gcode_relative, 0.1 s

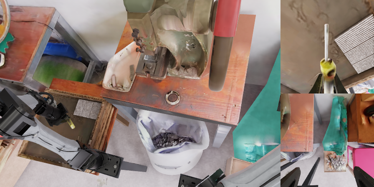R 276 -391 320, 46 -2 -89, -2 -100 1, 92. L 149 485 -56, 2 -2 -100, 82 -58 3, 20. Camera 43 -188 870, 29 32 -90, 25 -93 -25

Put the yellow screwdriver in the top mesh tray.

T2 G91 G1 X-2.7 Y-0.1 Z-4.0 A-0.2 B0.2 C0.2 S0.0
